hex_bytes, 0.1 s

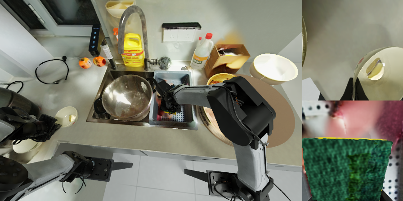R 85 638 300, 7 97 24, 98 -2 -20, 68. L -490 529 162, -10 93 36, 41 -29 86, 5. Camera 578, -5 87 49, 100 5 0

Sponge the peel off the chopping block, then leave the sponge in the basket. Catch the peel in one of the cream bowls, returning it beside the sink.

7FE8038048008008006A3800800800800800800FFF
